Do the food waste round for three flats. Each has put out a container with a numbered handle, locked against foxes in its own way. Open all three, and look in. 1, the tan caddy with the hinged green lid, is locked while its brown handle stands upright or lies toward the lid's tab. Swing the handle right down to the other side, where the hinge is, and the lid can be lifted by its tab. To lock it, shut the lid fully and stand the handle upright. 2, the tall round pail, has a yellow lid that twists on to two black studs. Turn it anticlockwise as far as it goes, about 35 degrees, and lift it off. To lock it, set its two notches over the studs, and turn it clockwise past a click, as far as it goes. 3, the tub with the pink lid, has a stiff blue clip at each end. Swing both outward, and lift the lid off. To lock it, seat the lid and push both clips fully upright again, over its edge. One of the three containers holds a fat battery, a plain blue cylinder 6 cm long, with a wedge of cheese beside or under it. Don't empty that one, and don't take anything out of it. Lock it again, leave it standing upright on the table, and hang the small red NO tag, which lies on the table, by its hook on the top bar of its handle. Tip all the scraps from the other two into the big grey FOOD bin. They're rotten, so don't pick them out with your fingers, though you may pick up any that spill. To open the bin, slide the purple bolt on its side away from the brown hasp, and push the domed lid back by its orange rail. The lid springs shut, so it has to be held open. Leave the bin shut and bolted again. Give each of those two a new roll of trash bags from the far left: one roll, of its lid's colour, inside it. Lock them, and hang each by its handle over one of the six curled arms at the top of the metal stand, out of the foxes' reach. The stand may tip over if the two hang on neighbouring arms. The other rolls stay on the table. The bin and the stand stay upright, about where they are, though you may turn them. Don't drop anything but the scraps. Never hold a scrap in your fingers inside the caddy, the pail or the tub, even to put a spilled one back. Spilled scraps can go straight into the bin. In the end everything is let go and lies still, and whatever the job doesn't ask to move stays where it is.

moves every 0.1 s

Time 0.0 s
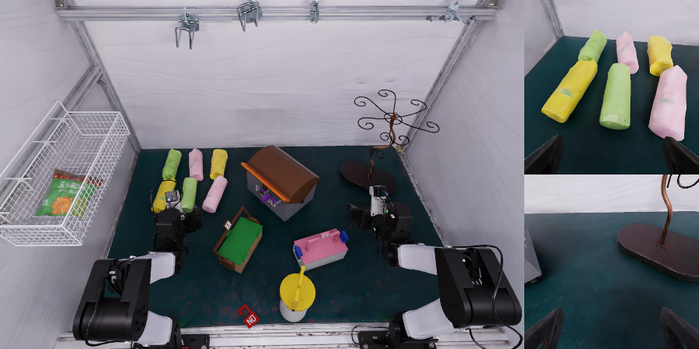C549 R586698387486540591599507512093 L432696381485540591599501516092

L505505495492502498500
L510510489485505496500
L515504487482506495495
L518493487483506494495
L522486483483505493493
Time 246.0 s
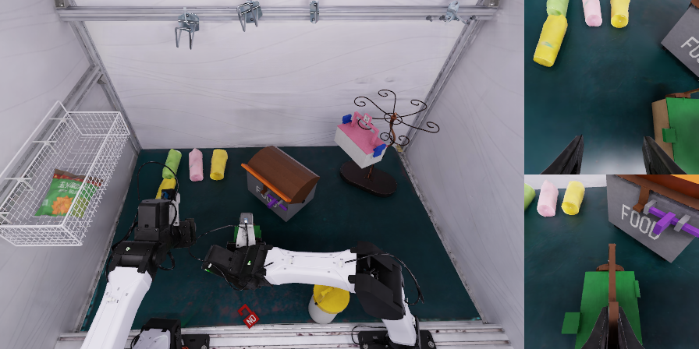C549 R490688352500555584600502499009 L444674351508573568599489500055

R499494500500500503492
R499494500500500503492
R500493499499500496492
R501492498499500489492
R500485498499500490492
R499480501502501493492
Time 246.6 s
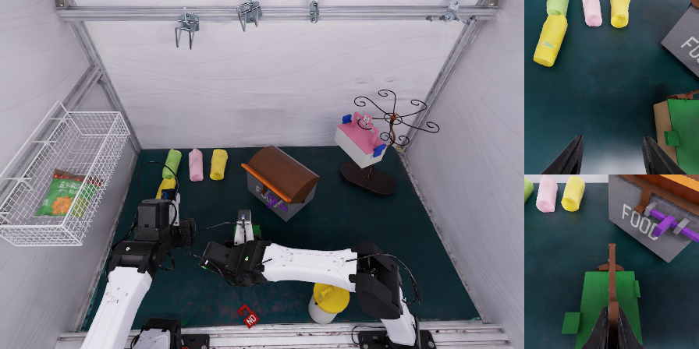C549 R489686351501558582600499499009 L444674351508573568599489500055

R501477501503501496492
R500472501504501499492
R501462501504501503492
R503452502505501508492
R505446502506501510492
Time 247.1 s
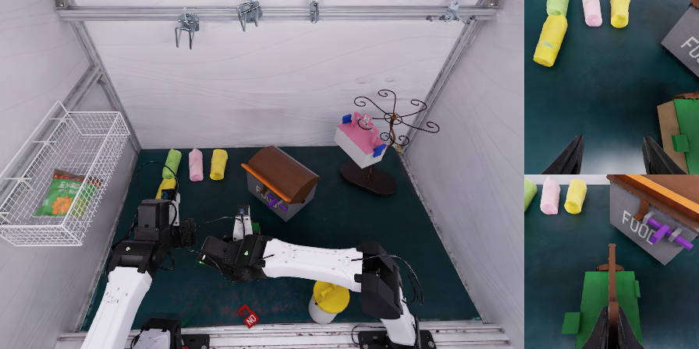C549 R489680351501560580600499500009 L444674351508573568599489500055

R510436505507501512492
R514430509507502513492
R517429512507502513492
R514441511507502510492
R516446512507502508492 L508498507504503500493
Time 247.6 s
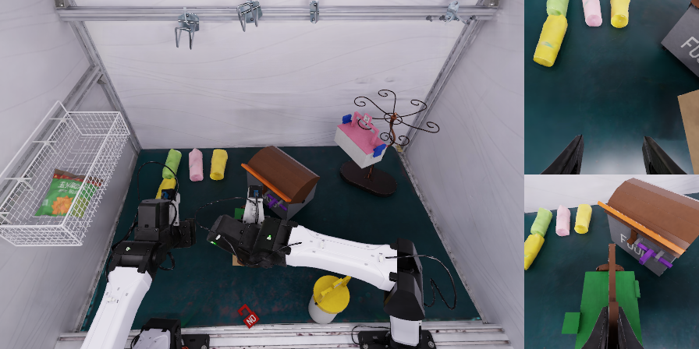C549 R494663353493558581599512500009 L445674351508572568599489500054

R518448513507502507492 L516496513507507500493
R521445516507502508492 L523494519509510501500
R518449514507502508492 L519496517507508501500
R520446515508503508492 L522498517507509501489
R522445516508502508492 L525500517507510501489
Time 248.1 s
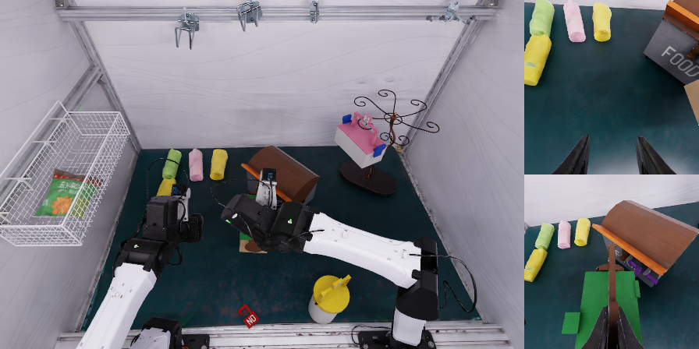C549 R500652358492556582599515499009 L452672356516566573599489489041

R526445518508502507492 L531501518507512501494
R522452515508502506492 L523500515506509501500
R524453516508502505492 L527500515507511501486
R526455518507502504492 L532500515508513501486
R528457520507502503492 L539502516508516501493
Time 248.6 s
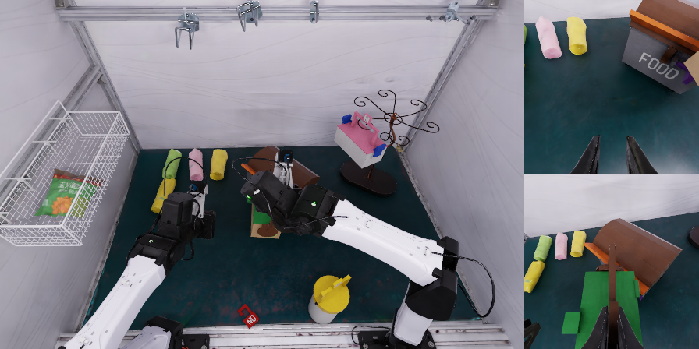C549 R509644364492556583599517498009 L463672361526561575596491474025

R535461525506502500492 L541502515508516500487
R541465528507503496492 L542501515508516500487
R546469532506504493492 L543500514509517499492
R536473525507505494492 L532499510507513499500
R536477522505503493492 L531500509507513499488
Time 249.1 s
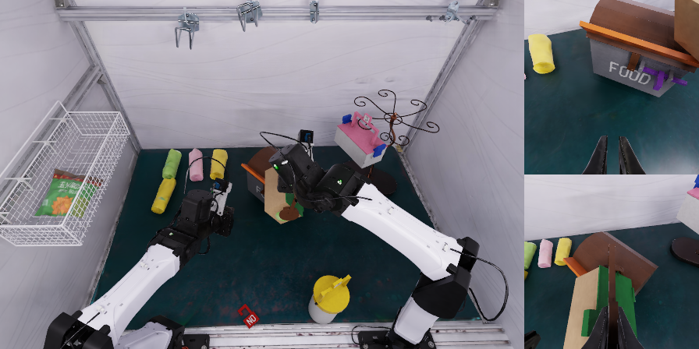C549 R523639374498557582599510496009 L477674366539556573590493457007

R534479518504501493492 L534501508507514500488
R538479518503500493492 L541504508507516500500
R530478514504500495492 L532504506506512500500
R536483513502500493492 L530502506506512500500
R535489510499498492492 L531501506507512499500
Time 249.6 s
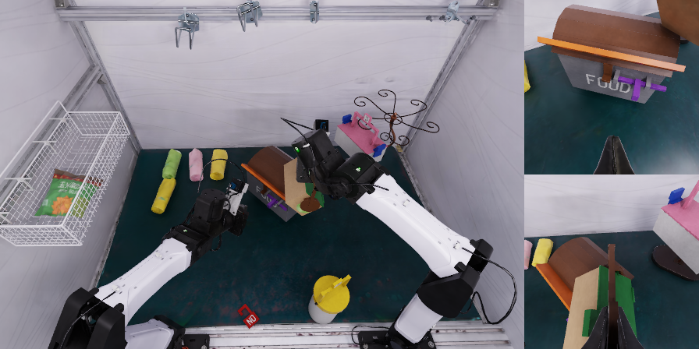C549 R536638380502559581600501496009 L489676368550551570583496444000

R540492509497497491492 L536505506506514500500
R547498505495496491492 L536506505506514500500
R545503499493494492492 L534503505506513499500
R537505495493492495492 L530498506507512499500
R532505490493490499492 L525499505505510499500
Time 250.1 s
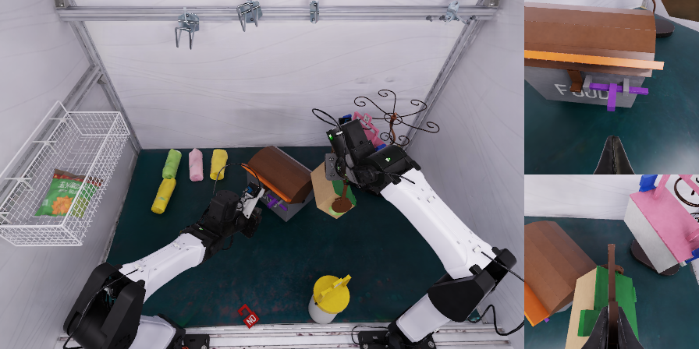C549 R555642381507569572600491499009 L499681369558551564574499433000

R528506488494490503492 L521501505503508500500
R525506487495490505492 L518502504501506500500
R525505486497492507492 L514500503501505500500
R525505487498493507492 L510497503502503499500
R522505489499494507492 L508494503502503499500
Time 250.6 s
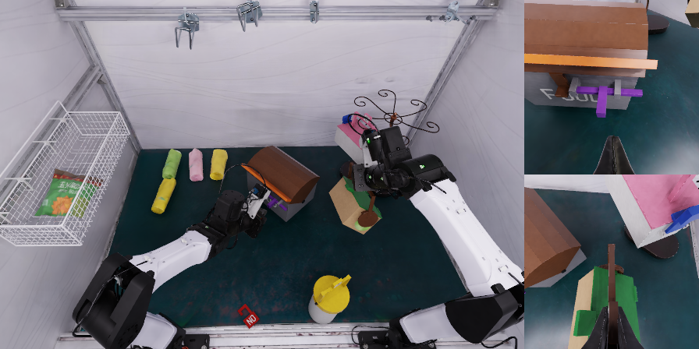C549 R571649374500578563600496505009 L502683370560551561572499430000

R525498498503496506492 L507494503502503499500
R528493505506498504492 L507495502502503499500
R523489510507499503492 L507495502502503499500
R524482516510500501492 L506496502
R525478520512501501492 L504497501
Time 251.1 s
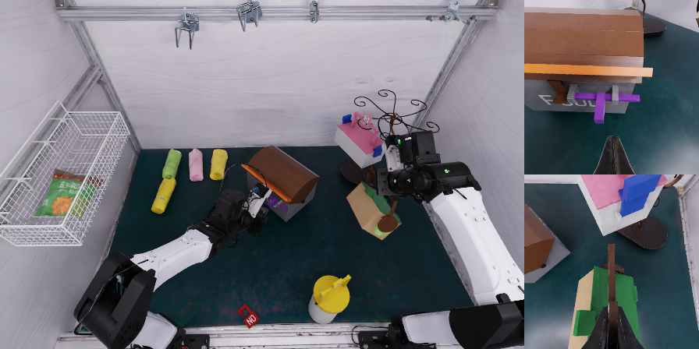C549 R584652373500579561600498501009 L504682370561550561571500429000

R531474523514503500492 L502499500
R526475522513503500492
R526472523514503499492
R527468524515503499492
R533464527516504499492
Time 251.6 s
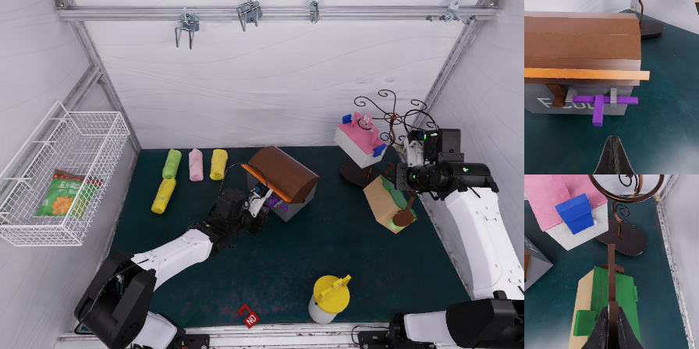C549 R599649376507575565600498492009 L504682370562549561570500428000

R527465526515503499492
R527464527516503498492
R528463526516503498492
R534461526517504498492
R529462524516503497492
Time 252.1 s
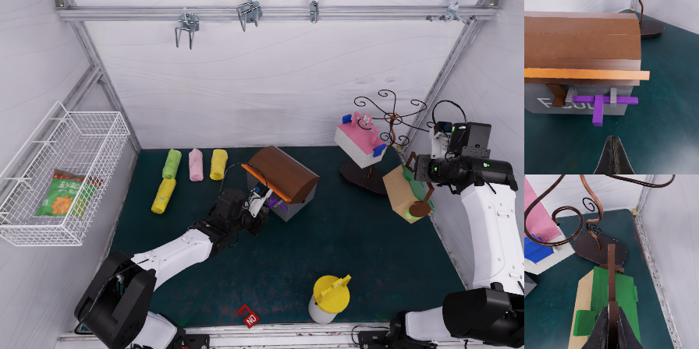C549 R613643379514570570598498482009 L504682370562549561570500428000

R527461522516503497492
R523461520516502497492
R524461519516502497492
R522463519515502496492
R518465519514500496492
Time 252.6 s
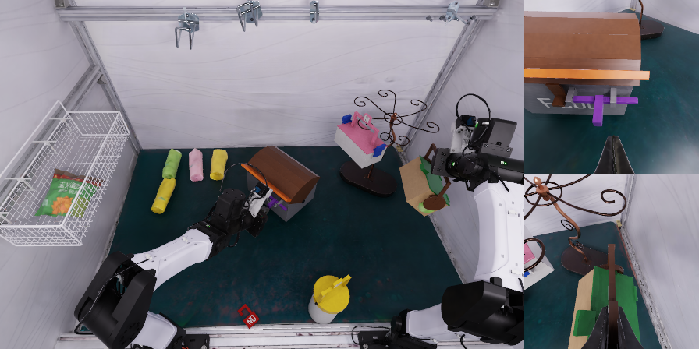C549 R622638380520565573597498475009 L504682370562549561570500428000

R511468518513499496492
R510470517513499497492
R509470515512500497492
R510470515512500497492
R511470515512500496492
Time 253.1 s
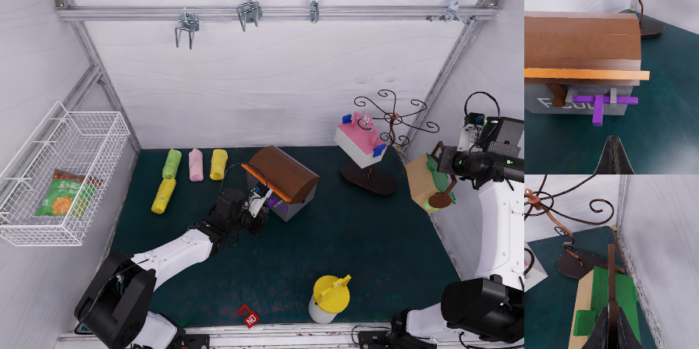C549 R626636380522563574596499473009 L504682370562549561570500428000

R511470514512500496492
R511471515511501496492
R509471515511500496492
R506472516511499496492
R505474515511499496492
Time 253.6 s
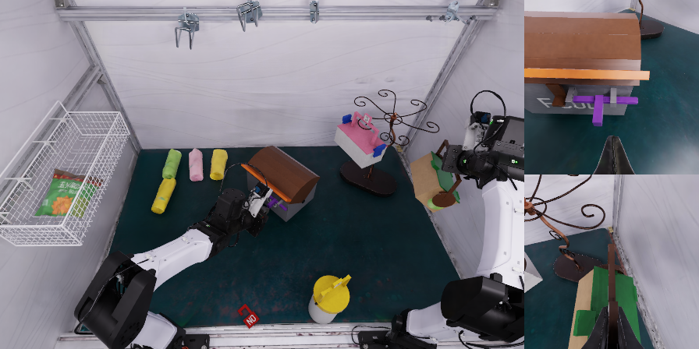C549 R628635380523563574596498471009 L504682370562549561570500428000

R504474515511499496492
R503474515510499496492
R503475515510499497492
R503476514510499497492
R502481511508499497492
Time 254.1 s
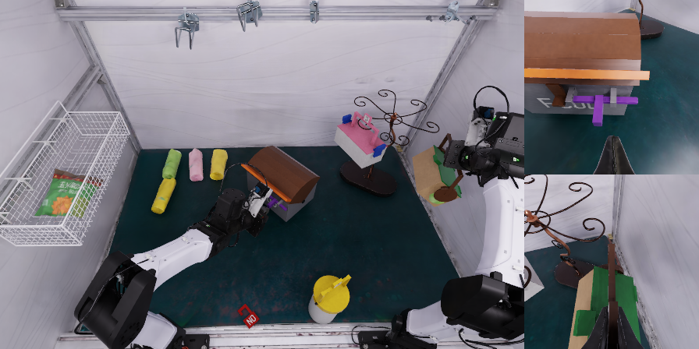C549 R629631383524558578596498471009 L504682370562549561570500428000

R501488507506499498492
R500493505503499499492
R500497503
hold
hold
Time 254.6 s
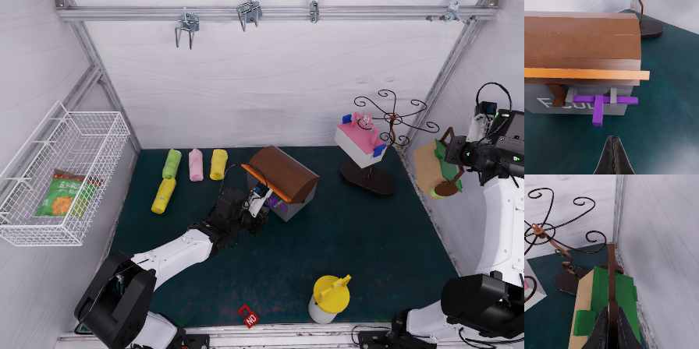C549 R629629384524555580596498472009 L504682370562549561570500428000

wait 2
R500507501503500498492 L506502507501499499500
R501513503506500497492 L511504513
R501528501506501497492 L515506516
R499534497506501497492 L515502518502499498500
R499533495506501496492 L514494518504499497500
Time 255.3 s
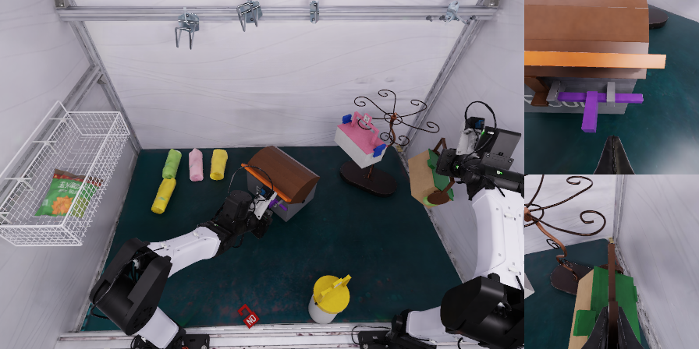C549 R630639385525554580596498472009 L507689372561553559569499428000

R499530494507501495492 L513491517504500497500
R500521496507501495492 L511492514503500498500
R500522496507501495492 L505490513503500498500
R500524496506502496492 L499488513503501498500
R499524495505502496492 L496486513503501498500
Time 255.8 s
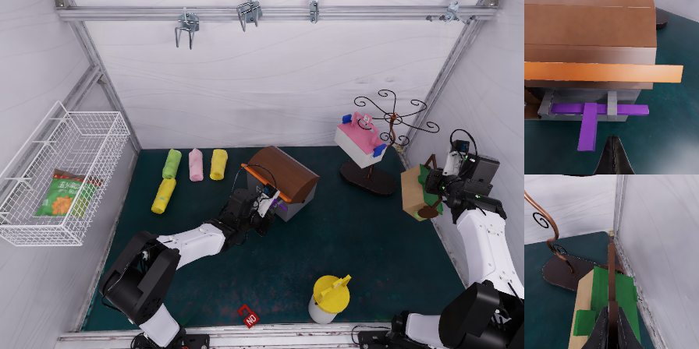C549 R629655383525552582596497472009 L510690375562552559569499428000

R499528494504502497492 L495486515503501498500
R499530494503501497492 L493488516503501499500
R499528493503501497492 L493491515
R498530492502501498492 L491491516
R498531491501501498492 L488492519
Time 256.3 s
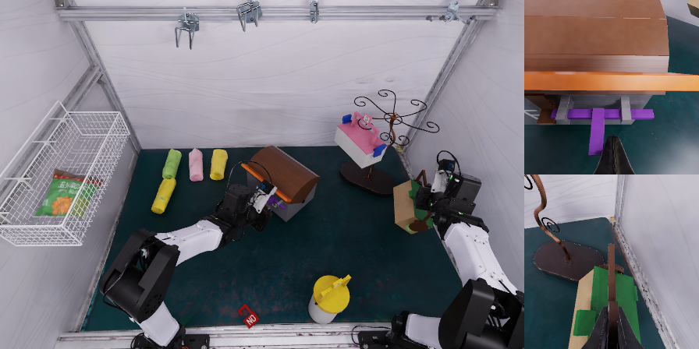C549 R627672381525553581596496473009 L507689378564551558568499427000

R498526492 L488492519
R499522493501502498492 L488492518
R500516496502502498492 L489492516502498500500
R501514498502502498492 L490492516502497500500
R501517497500502499492 L492492514502497500500
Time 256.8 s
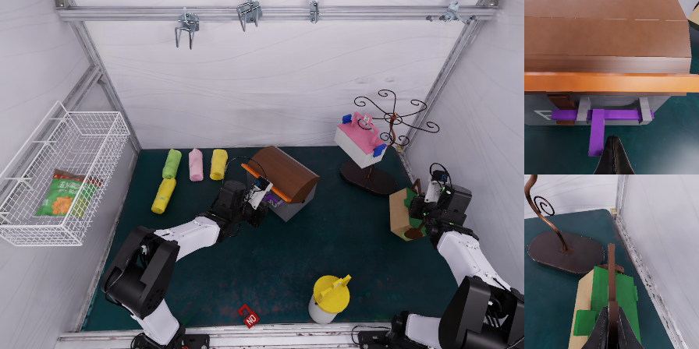C549 R626680379525553581596496473009 L505689381564550558568499427000

R500523495498503500492 L493492513
R496523495497503500492 L493492513502497500500
R493520495497503501492 L493492513502497500500
R491515497498503501492 L493492512502497500500
R492511498499503501492 L492493511503497501500
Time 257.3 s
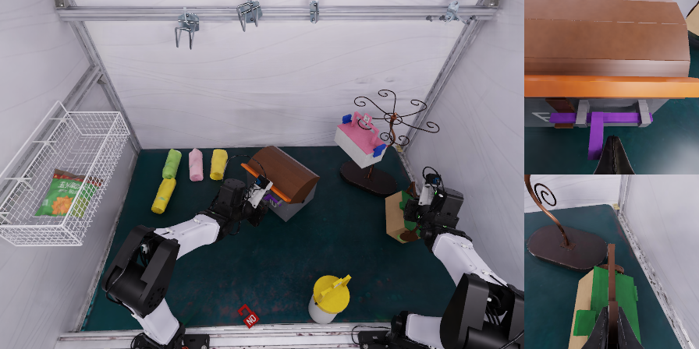C549 R624684380525553581596495474009 L505689381565551557567497426000

R492512498499504501492 L497493505503496501500
R493514497498504501492 L503494498503495500500
R494515497498504501492 L504494490501496501500
R494516497498504501492 L503494483500498501500
R494517496498503501492 L494487475498500501500
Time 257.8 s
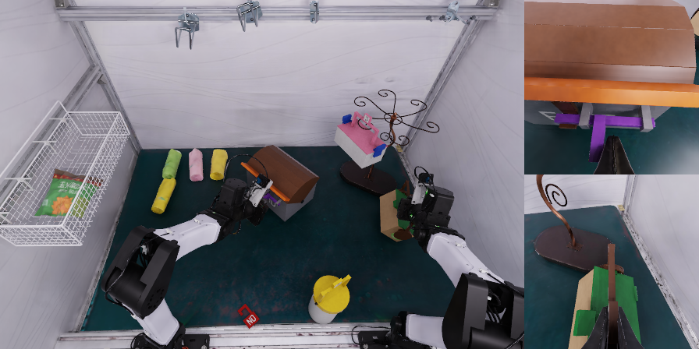C549 R619684381524553581597495474009 L504687382561551561570501429000

R493518496497503501492 L488482466497502501500
R496516494497503501492 L488479466498503499500
R499516493496503501492 L490482469498503498500
R500508488493503502492 L497496474496504499500
R500500483489504503492 L502508477494505500500
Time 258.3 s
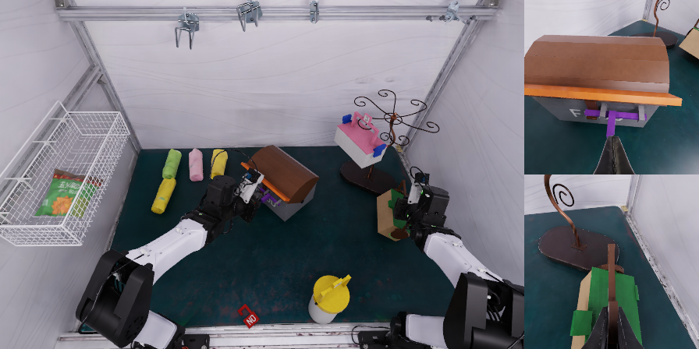C549 R617685382523553581597495475009 L498675379559546566573503432000

R500488483489503503492 L505514478494506501500
R501476485491503502492 L506514479494506501500
R504466487494502502492 L507513479494506500500
R507462489494502502492 L507512480495506500500
R506468489494501502492 L507509482496506500500
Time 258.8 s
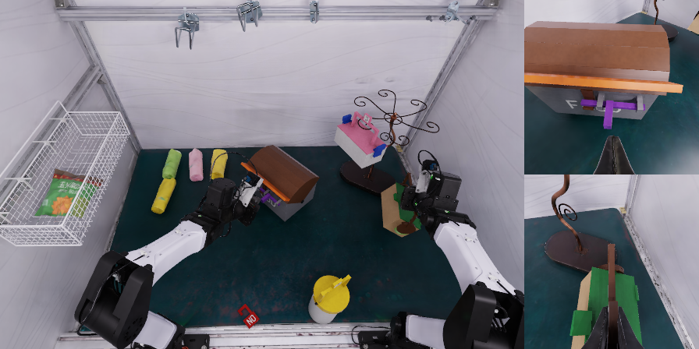C549 R618671382523557579597496475009 L497678376559550564573502431000

R507469489494501501492 L507502487498504499500
R506472489494501501492 L507498492499503499500
R506476490493501502492 L505498495
R507474492494501502492 L502500499
R508474493493501502492
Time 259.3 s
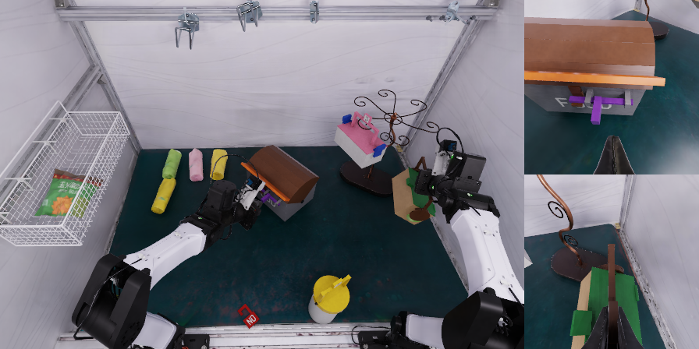C549 R622654382524556579596496474009 L499678374562550561570500429000

R507479493493500502492
R507477493494500502492
R507476494494500502492
R506479494494501502492
R506481495495501501492
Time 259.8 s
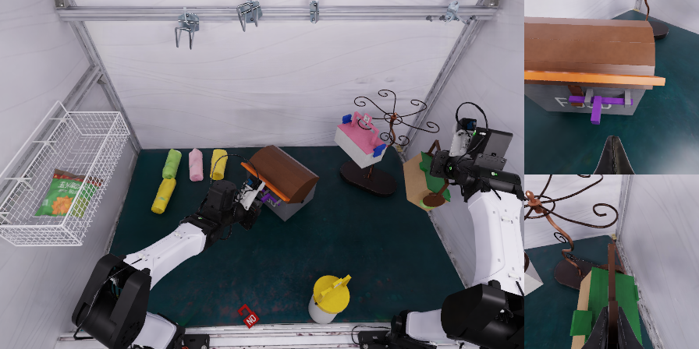C549 R625638384524555580596496474009 L499678374562550561570500429000

R505487494495501501492
R504492495495501501492
R504496495495501502492
R503498496496501501492
R504499496497501501492
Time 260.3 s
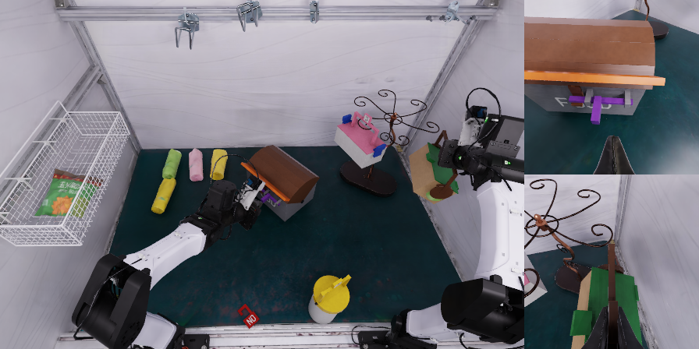C549 R627631385525555580596496473009 L499678374562550561570500429000

R503499497
R504499497498501500492
R504498498
R504498498499501500492
R504498498
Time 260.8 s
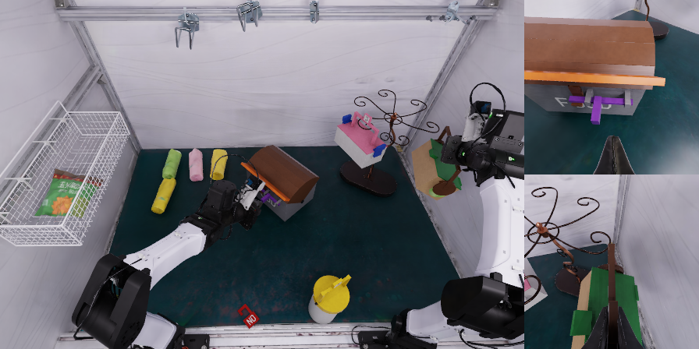C549 R628628385525554580596495473009 L499678374562550561570500429000

R503501497
R502503497
R502505497
R502505497
R502505496
R501505496
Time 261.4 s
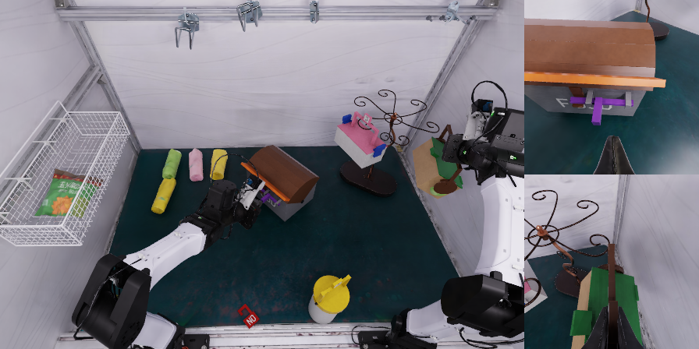C549 R628628385525554580596495473009 L499678374562550561570500429000

R501505496
R500503497
R501502498
hold
hold
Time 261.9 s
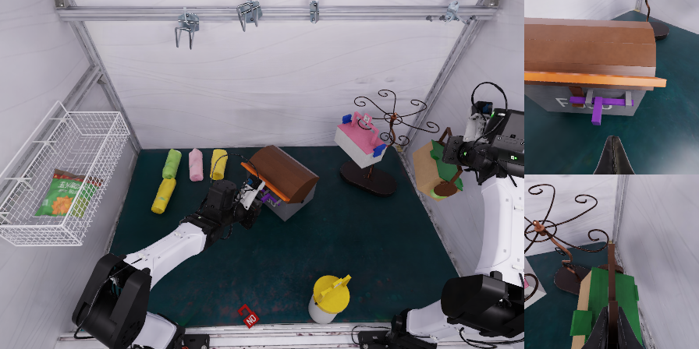C549 R628629385525555579596495473009 L499678374562550561570500429000

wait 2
R501503503503501499492 L498511489493501503514
R503506506506502498492 L497523478485501507508
R505515514503502499492 L496530467478502510510
R505519519500501500492 L495532460475502512500
R508507526 L493531455474502513515
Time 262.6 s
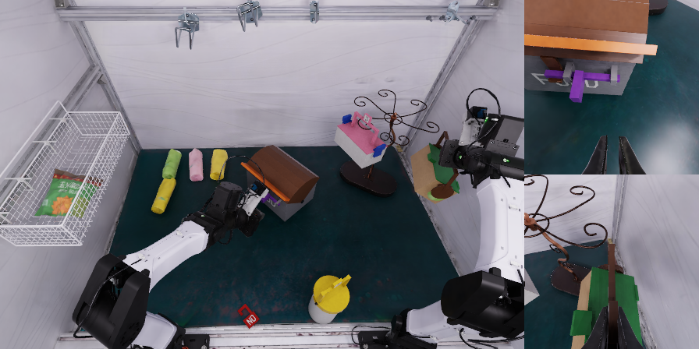C549 R630634387526556579596495472009 L500685366558565549569493428015

R511504533 L491531451473501515511
R508499526 L491524462479500511506
R507493525504501499492 L490522461480500512515
R506489524505501499492 L489522458479500514515
R504489521505501499492 L492517465483500511508
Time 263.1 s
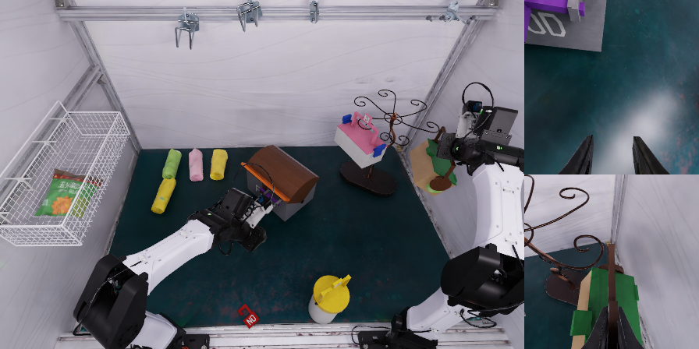C549 R634636396526557578596495472009 L499692352549582530568485429037

R505494525503501500492 L490518462482501513515
R505497527 L487520459481500515514
R507497531 L487521453479501518522
R507500531 L486521449479501519515
R505501525 L482520449479501521522
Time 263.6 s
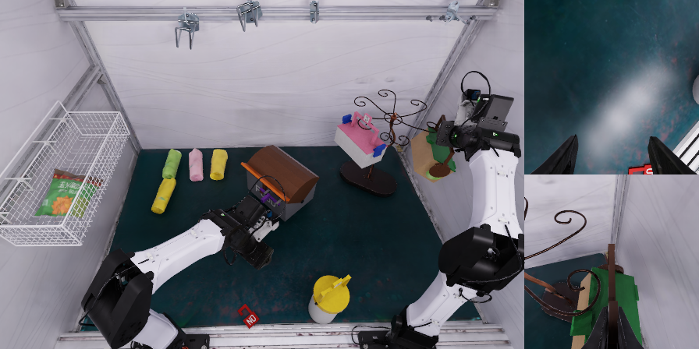C549 R637635408526555579596495472009 L499697338535593510568482429069

R504500522501501501492 L480518449480500523514
R500499513 L478516450481500524508
R498499506 L477515450482500525500
R497500503 L475513452484500526500
R497499502 L474511454485501526500
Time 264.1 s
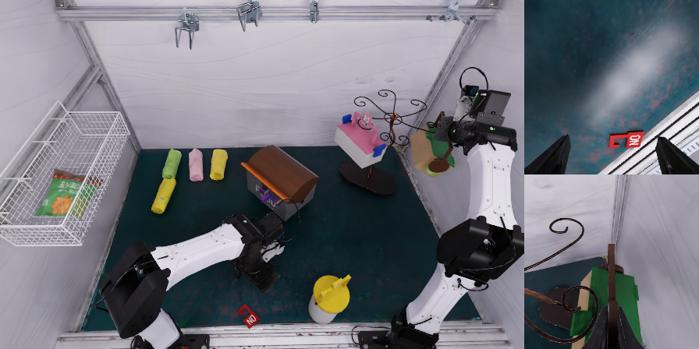C549 R638635411526555580596495472009 L497703322512599492569486429080

R497499502 L476507466489500521500
R497499502 L476505470491500520500
R497499502 L477504473493500519500
R499500502 L479504473493500518500
L480504475493500517500
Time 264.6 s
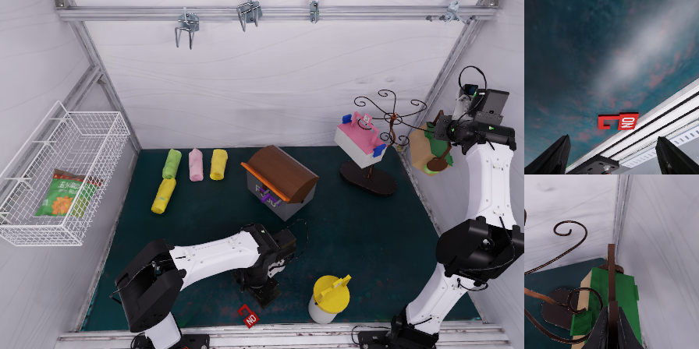C549 R637634412526554580596496471009 L495705313495599485569492428080

R501502501 L480502479494500516500
R501502500 L482501482495500514500
L482501483496501513500
L482500487496500511500
L484500487496501511500
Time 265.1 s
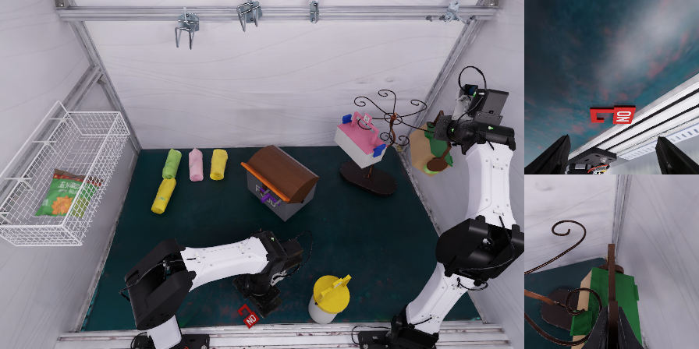C549 R638635412527554580596496471009 L494707308486597482568496427080

L486501488496502510500
L487501487496503510500
L486501489497502509500
L484499491497500508500
L484498493497499508500
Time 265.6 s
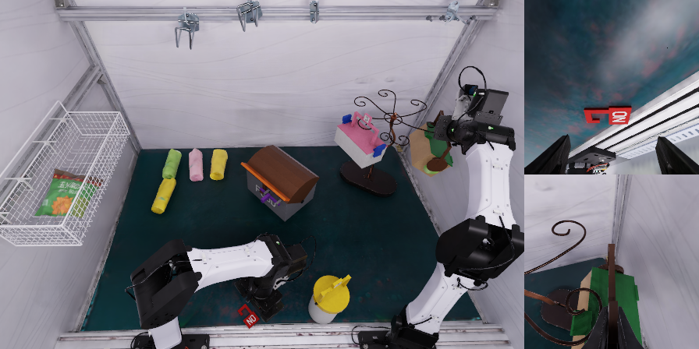C549 R638635412527554580596496471009 L495708306483597482566498425080

L484498494497499507500
L484498494497499507500
L483498493497500507500
L485498494497500507500
L488499495498500506500
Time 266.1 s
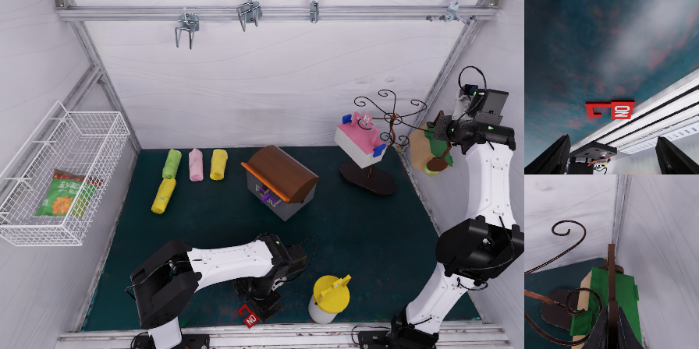C549 R638635412527554580596496471009 L493707305479596480566499425080

L491500497499500504500
L494501498
L497502499
L498502499
hold
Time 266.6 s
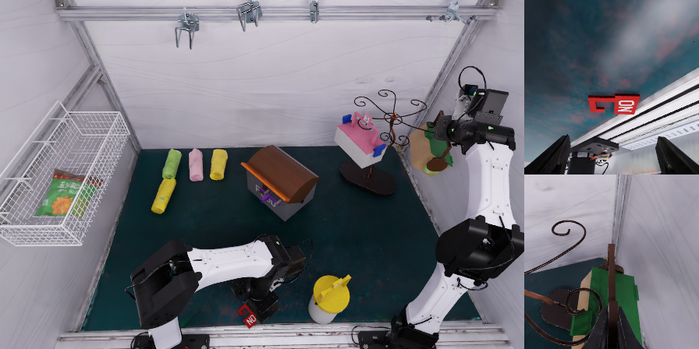C549 R638635412527554580596496471009 L491707305477595480566500425080

hold
hold
hold
hold
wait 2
R496499502 L503507501500500498500
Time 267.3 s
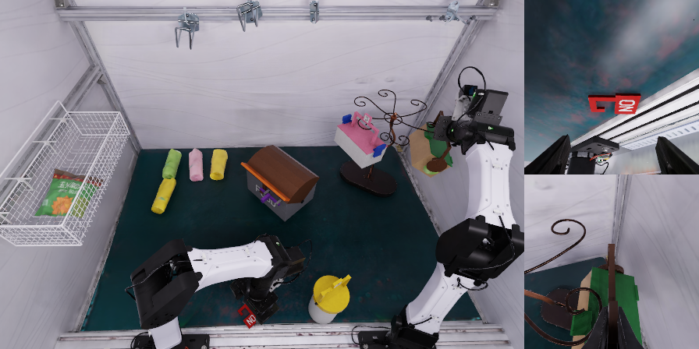C549 R638635412526555579596496471009 L490708305476595480566500425080

R493499504500501500492 L505513502501500497500
R490499506 L505517502501500497500
R488498508 L506518502501500497500
R488498508 L507517502501500497500
R490497508 L507516502501500497500
